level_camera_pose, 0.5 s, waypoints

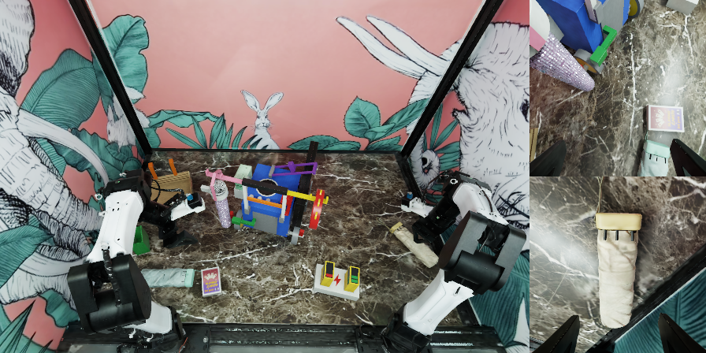R 521 797 413, 0 100 -1, 82 1 57, 71. L -211 708 391, 59 80 15, 26 -1 -97, 94. Camera 888, 0 77 63, 100 -1 0
R630699353500600499582501557071 L447677348559580515526499403094

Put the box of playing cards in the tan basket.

R630699353500600499582501557072 L458709322499600500519500402095
